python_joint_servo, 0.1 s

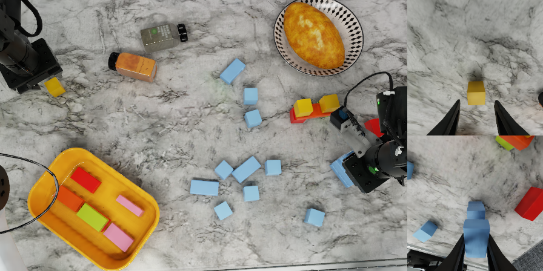R joints -2 81 55 -59 0 -31, 245 -310 78, 7 -1 -100, 50 -87 5, 29. L joints 3 137 124 -73 1 -26, 480 322 52, 6 -1 -100, 47 -88 4, 49. Camera 152 -3 749, 25 -1 -97, -6 -100 0
right.servo_j([-0.026, 1.420, 0.964, -1.038, 0.000, -0.545])
right.gripper.move(0.029)
left.servo_j([0.046, 2.399, 2.161, -1.279, 0.021, -0.454])
left.gripper.move(0.049)

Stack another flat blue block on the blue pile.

right.servo_j([-0.033, 1.415, 0.959, -1.036, -0.010, -0.553])
right.gripper.move(0.000)
